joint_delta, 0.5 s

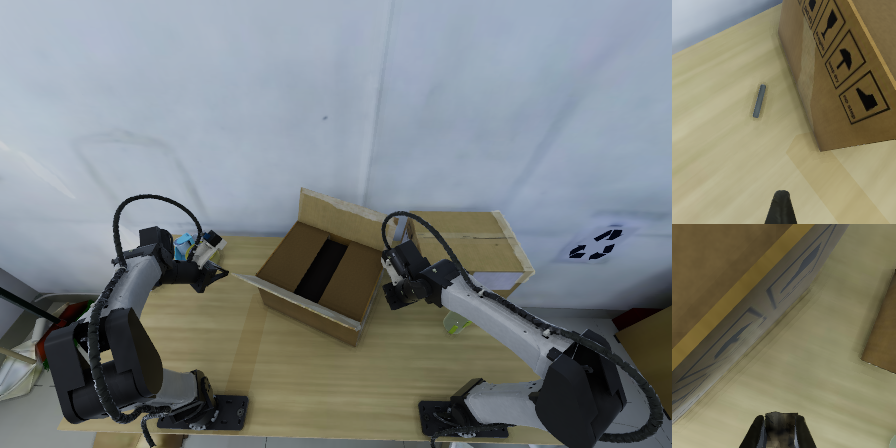R joints 32 78 57 -47 5 9, 264 -160 120, 36 12 -93, 37 -93 2, 19. L joints 23 81 57 -50 42 53, 303 315 145, 45 -54 -71, -64 -75 17, 0. Camera -109 11 810, 68 0 -74, 2 -100 2

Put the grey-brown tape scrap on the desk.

R473405288700490471481 L535336484302569475500
